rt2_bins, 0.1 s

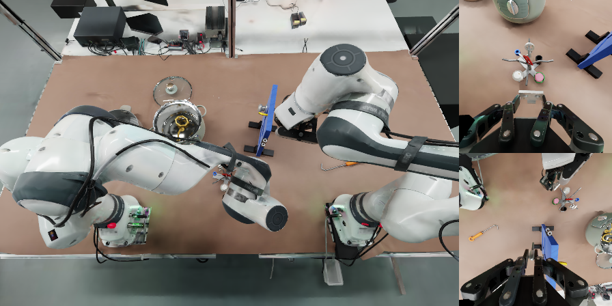R 261 -184 346, 14 -3 -99, 21 98 0, 14. L 66 -30 101, 33 20 -92, 56 -83 2, 53. Camera -51 22 935, 35 1 -94, 0 -100 -1

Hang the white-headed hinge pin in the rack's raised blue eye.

0 128 128 128 128 128 128 255 129 129 127 129 126 128 216
